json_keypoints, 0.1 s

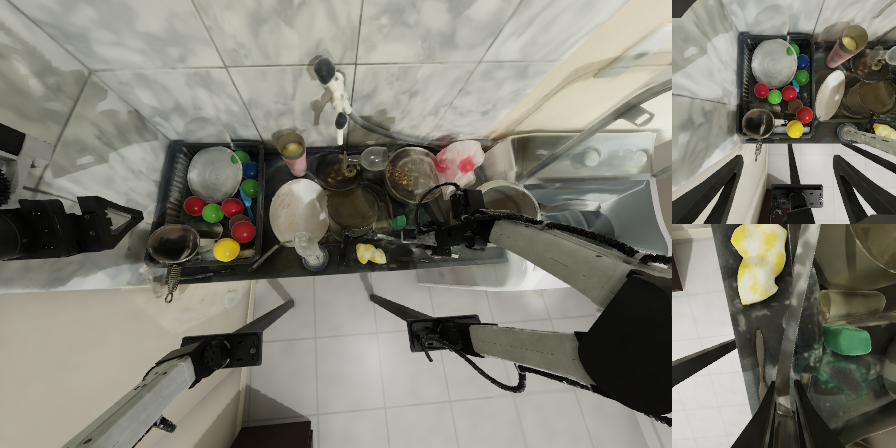R 260 -287 65, 2 28 -96, 99 -11 -1, 18. L 281 355 380, 46 -1 -89, 0 -100 1, 94. Camera 172 10 666, 27 -5 -96, -6 -100 3
{"right": {"points": [258.3, -321.0, 179.8, 241.4, -284.9, 65.1, 279.1, -289.0, 64.5]}, "left": {"points": [225.3, 356.0, 486.6, 280.9, 298.0, 380.8, 281.2, 411.8, 379.8]}}

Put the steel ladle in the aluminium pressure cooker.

{"right": {"points": [260.1, -324.1, 143.3, 246.5, -282.8, 31.0, 266.3, -284.7, 29.7]}, "left": {"points": [225.1, 355.9, 486.7, 280.8, 297.7, 381.0, 281.1, 411.7, 379.9]}}
